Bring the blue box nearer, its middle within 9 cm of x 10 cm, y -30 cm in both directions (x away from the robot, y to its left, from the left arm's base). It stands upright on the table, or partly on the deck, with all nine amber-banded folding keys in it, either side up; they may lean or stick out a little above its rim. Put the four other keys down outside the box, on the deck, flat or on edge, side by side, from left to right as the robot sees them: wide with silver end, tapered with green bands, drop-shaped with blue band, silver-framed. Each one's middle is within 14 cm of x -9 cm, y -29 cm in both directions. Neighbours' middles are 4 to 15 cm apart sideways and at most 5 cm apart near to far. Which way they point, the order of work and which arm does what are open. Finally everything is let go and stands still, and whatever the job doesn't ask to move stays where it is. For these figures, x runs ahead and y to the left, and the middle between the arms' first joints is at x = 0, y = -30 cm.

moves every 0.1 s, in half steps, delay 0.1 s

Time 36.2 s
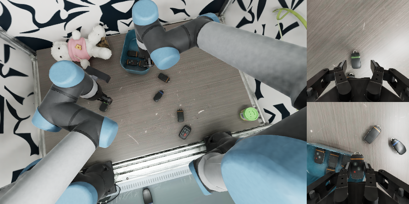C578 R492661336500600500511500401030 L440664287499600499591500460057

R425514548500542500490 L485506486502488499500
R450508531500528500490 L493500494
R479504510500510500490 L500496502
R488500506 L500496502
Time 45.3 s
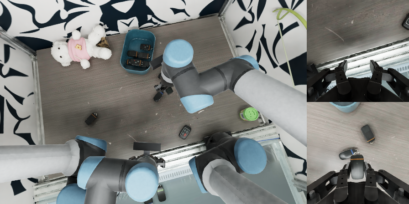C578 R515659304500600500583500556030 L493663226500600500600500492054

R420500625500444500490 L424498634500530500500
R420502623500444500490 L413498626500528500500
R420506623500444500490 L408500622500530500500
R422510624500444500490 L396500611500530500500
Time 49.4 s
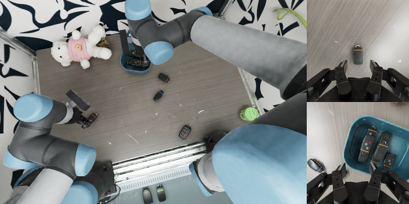C578 R491659334500600500475500597054 L421666267500600500576500435054

R555516369500434500500
R555522371502434500500
R551532378500438500500
R547534388500442500500
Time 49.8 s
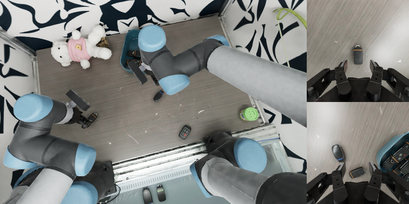C578 R501662311500600500438500578054 L421666267500600500576500435054

R533526421500460500500
R520518447502474500500
R509506479502490500500
R504502491
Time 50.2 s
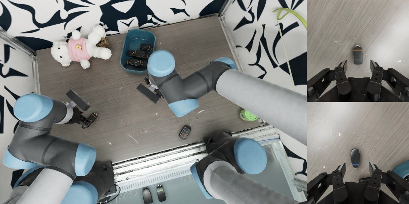C578 R506666297500600500421500561054 L421666267500600500576500435054

hold
hold
R502516499 L498518500
R504536499 L496538499500498500500
R505562497 L496564499
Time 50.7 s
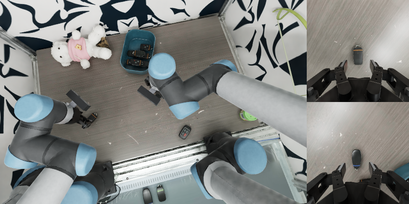C578 R506668297500600500420500561054 L421668267500600500576500435054

R504574499 L496574499500496500500
R502570499 L498570500
R502560499 L498558500
R502538499 L500536500
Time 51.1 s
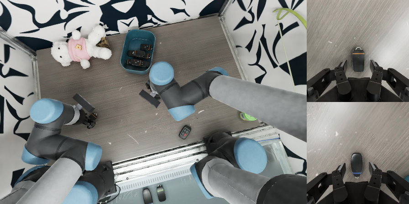C578 R507680297500600500420500560054 L420680267500600500577500436054

R502524499 L500522500
R502508500500500500460 L500506500500500500460
R502502499500500500460 L500500500500500500460
R502498499498500500460 L500496500500500500460
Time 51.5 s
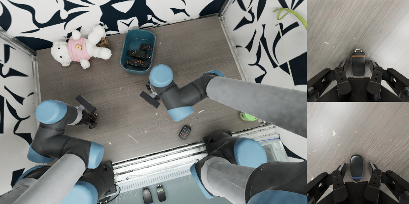C578 R507684297500600500420500560045 L420684267500600500577500436045

R502494499498500500463 L500494500500500500463
R502496500500500500470 L501494502500500500470
R500496502502500500470 L501494502500500500470
R500498500500500500470 L501496504502500500470
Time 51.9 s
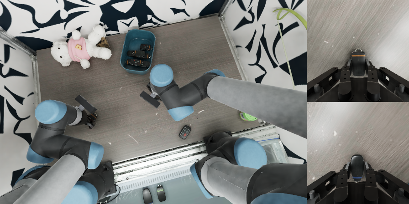C578 R507683296500600500420500560030 L420683266500600499577500436030

L501496504
L501498504
L501498504
hold
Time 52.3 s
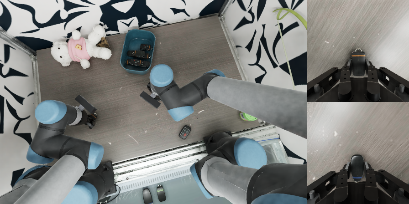C578 R507683296500600500420500560030 L420683266500600500577500436030

hold
R500478500 L501478502
R501458496 L503456505
R504428464500492500490 L519416533500508498490
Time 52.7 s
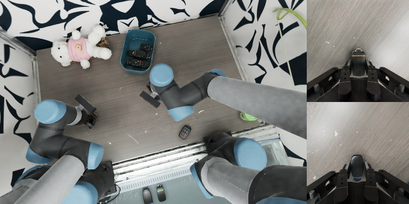C578 R507681296500600500420500560030 L420681267500600500577500436030

R510412432500484500490 L534392557500516498490
R517422385502474500490 L556392595500528500490
R522446359502468500490 L568410614500532500490
R525478338500464500490 L576448631500536500490
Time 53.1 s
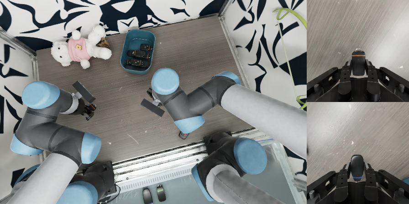C578 R509667282500600500414500551030 L427663278500600500569500428030

R526492336498462500490 L578472631500538500490
R526502334498462500490 L578496631500538500490
R526502334500462500490 L580498632500538500490
R528502334500464500490 L578502631500538500490
